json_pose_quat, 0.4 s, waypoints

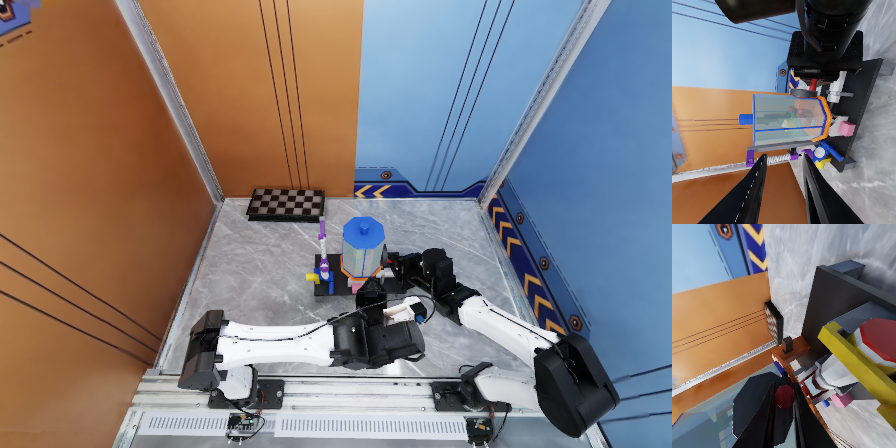R 335 -110 165, 73 52 -44, -50 -2 -87, 16. L 189 -29 275, 94 -12 -31, -32 -11 -94, 37. Camera -131 52 897, 64 1 -77, 1 -100 -1
{"right": {"position": [0.335, -0.110, 0.165], "rotation": [0.501, -0.693, 0.488, -0.175], "gripper": 0.016}, "left": {"position": [0.189, -0.029, 0.275], "rotation": [0.353, -0.579, 0.566, -0.469], "gripper": 0.037}}

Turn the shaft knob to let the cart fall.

{"right": {"position": [0.323, -0.111, 0.173], "rotation": [0.508, -0.690, 0.484, -0.175], "gripper": 0.011}, "left": {"rotation": [0.353, -0.578, 0.567, -0.469], "gripper": 0.036}}
